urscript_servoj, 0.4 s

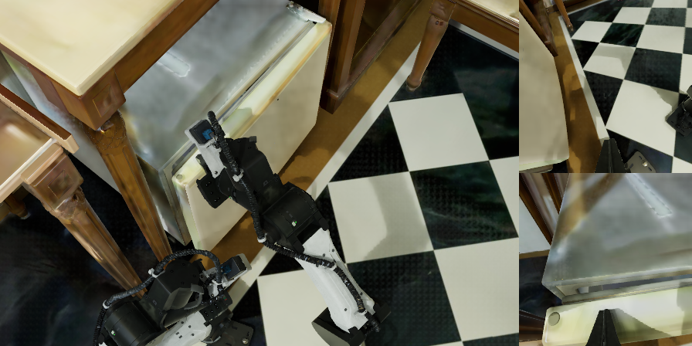R joints 62 104 145 -69 -1 -1, 201 224 467, 39 79 -47, 90 -44 0, 0. L joints -27 20 72 -84 6 14, 64 115 309, 70 -48 -54, -63 -76 -15, 0. Camera -199 -26 1325, 43 15 -89, 33 -94 0
servoj([1.0891, 1.8106, 2.5270, -1.2084, -0.0144, -0.0122]) # right
rq_move(255) # right
servoj([-0.4696, 0.3546, 1.2535, -1.4659, 0.1116, 0.2444]) # left
rq_move(255) # left

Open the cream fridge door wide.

servoj([0.9684, 1.5108, 2.2372, -1.5537, 0.0012, -0.0026]) # right
